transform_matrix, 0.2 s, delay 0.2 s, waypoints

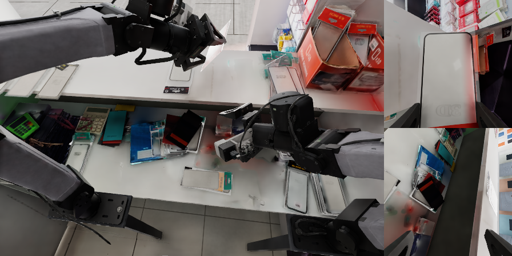R 223 -42 343, 41 74 -54, 55 27 79, 91. L 364 16 495, 49 -69 -53, -3 -62 78, 70. Camera -71 0 804, 53 10 -84, 12 -99 -5
right matrix: -0.729 0.551 0.406 0.223 0.616 0.270 0.740 -0.042 0.298 0.790 -0.536 0.343; gripper: 0.091
left matrix: 0.873 -0.028 0.486 0.364 0.366 -0.620 -0.694 0.016 0.321 0.784 -0.531 0.495; gripper: 0.070

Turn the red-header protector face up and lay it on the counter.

right matrix: -0.554 0.715 0.427 0.212 0.775 0.256 0.578 -0.033 0.304 0.651 -0.696 0.283; gripper: 0.092
left matrix: 0.865 0.038 0.501 0.380 0.310 -0.825 -0.473 0.003 0.395 0.564 -0.725 0.475; gripper: 0.065
